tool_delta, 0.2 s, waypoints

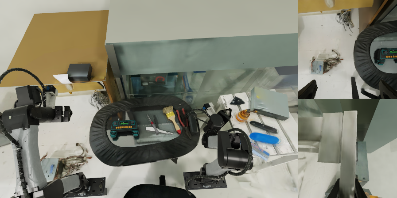R 423 852 432, 74 12 66, 10 -99 6, 21. L -404 670 336, -3 87 48, 100 2 3, 93. Camera 978, -2 85 52, 100 2 0

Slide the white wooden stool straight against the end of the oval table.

R567526477489510497479
